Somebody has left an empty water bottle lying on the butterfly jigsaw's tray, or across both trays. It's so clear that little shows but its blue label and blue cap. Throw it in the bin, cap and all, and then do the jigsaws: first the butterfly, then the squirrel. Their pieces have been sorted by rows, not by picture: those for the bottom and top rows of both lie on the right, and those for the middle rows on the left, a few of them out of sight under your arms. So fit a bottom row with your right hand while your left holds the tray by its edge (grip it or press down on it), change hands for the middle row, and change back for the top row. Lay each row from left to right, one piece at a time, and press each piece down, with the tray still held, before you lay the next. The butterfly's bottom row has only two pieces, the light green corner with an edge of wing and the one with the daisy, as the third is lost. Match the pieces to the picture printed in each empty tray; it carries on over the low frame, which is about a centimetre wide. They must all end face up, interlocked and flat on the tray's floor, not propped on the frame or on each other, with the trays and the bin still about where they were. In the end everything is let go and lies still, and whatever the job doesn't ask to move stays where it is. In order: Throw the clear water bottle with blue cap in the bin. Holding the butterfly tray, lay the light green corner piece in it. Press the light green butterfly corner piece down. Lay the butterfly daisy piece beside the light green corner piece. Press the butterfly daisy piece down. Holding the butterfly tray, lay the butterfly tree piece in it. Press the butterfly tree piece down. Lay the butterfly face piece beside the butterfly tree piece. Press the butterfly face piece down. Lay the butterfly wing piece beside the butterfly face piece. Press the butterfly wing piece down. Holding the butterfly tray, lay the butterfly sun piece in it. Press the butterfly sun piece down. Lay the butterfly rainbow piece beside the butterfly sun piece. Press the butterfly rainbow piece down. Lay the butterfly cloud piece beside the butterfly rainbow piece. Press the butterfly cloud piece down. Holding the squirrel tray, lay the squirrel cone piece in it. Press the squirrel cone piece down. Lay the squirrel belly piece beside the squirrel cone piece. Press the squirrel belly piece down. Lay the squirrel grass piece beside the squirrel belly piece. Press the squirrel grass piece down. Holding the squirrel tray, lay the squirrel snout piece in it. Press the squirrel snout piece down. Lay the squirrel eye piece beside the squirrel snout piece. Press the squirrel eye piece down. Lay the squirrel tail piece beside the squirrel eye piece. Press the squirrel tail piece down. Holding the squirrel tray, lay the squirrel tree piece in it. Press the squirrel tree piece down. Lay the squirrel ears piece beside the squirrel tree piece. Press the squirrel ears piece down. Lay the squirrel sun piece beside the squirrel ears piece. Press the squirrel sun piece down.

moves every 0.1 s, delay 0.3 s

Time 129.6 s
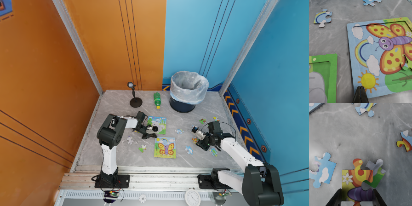C551 R570710337471591530566496575039 L504720353578558479475500403000

R453490497502487505500 L495513496497500504500
R451489500503486505500 L495512496497500504500
R448487503504486506500 L495512496497500504500
R447487503504486507500 L495513496497500504500
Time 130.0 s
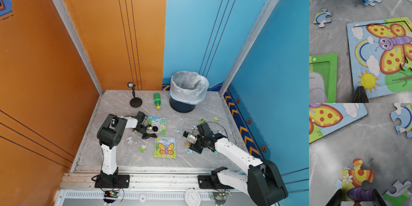C551 R557711331467592520551499586039 L504720353578558479475500403000

R446488503504486508500 L495513496497500504500
R445489501504486508500 L495513495497500504500
R444489501503486508500 L495512496497500504500
R446489501503486508500 L495512496497500504500
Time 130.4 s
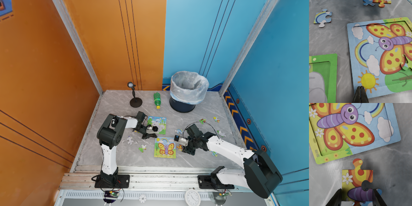C551 R544713328465593512534500594039 L504720353578558479475500403000

R457487504503491508500 L495513496497500504500
R462488503503492508500 L495512496497500504500
R465489502502492508500 L495512496497500504500
R464490501502492508500 L495513496497500504500
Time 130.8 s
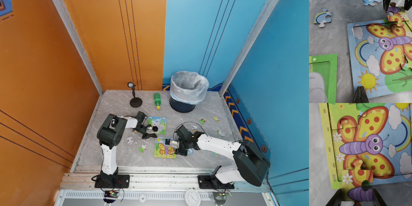C551 R532714326464593506519500598039 L504720353578558479475500403000

R467490502502493508500 L495513496497500504500
R473491502502495509500 L495513496497500504500
R478493503502497509500 L495512496497500504500
R481495503502498508500 L495512496497500504500
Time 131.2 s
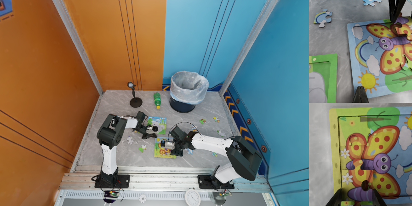C551 R526715325464593504513501599039 L504720353578558479475500403000

R483496502501498508500 L495512495497500504500
R485499500501498507500 L495513495497500504500
R487500500500498507500 L495513496497500504500
R487499499500498506500 L495513495497500504500
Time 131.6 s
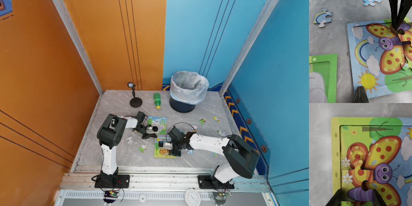C551 R523717325462593504510499599039 L504720353578558479475500403000

R487496500500499507500 L495512496497500504500
R487493500500499507500 L495513496497500504500
R488493500500499507500 L495512496497500504500
R488492500500499506500 L495512496497500504500
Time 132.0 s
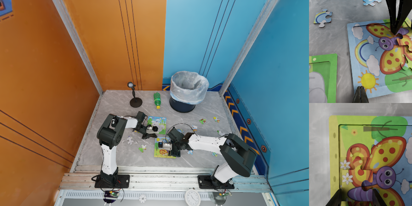C551 R523719325462593504510499599039 L504720353578558479475500403000

R489492500500499506500 L495512496497500504500
R490493499500499506500 L495512496497500504500
R491493499499499505500 L495513496497500504500
R492493499500499505500 L495513495497500504500
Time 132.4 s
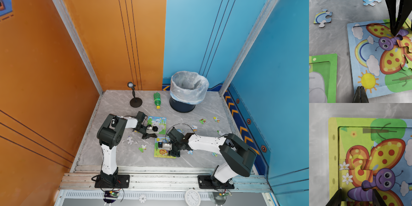C551 R522719325461592505510499600039 L504720353578558479475500403000

R493494500500499504500 L495513495497500504500
R494494501501499503500 L495513495497500504500
R496495502 L495513496497500504500
R499496502 L495513496497500504500
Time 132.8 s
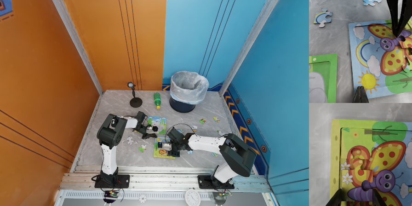C551 R521718325459591504509500600039 L504720353578558479475500403000

R501498502 L495513496497500504500
R502499501 L495513496497500504500
R502500501 L495513496497500504500
R502500501 L495513496497500504500
